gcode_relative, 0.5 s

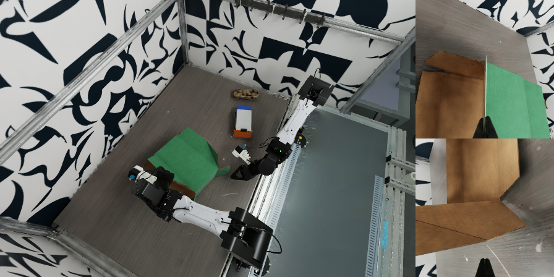R 162 54 72, 67 49 -56, -21 -60 -77, 0. L 424 191 175, 54 -68 -50, -18 -68 71, 3. Camera 127 384 944, 22 -45 -87, -90 -44 0

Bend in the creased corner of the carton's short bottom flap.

T1 G91 G1 X1.1 Y0.7 Z-0.9 A-0.2 B-0.1 C0.1 S0.0
T2 G91 G1 X0.3 Y0.2 Z0.0 A0.0 B0.0 C0.0 S0.0
